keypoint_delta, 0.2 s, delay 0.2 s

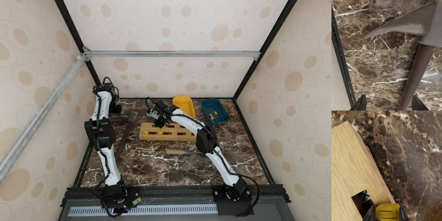R -49 813 557, -35 90 27, 49 -7 87, 29. L -331 729 557, -10 99 9, 99 11 -3, 55. Camera 886, 1 77 64, 100 -1 0

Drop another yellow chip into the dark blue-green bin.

R556450516523500529504504482 L500500500504500500496499500
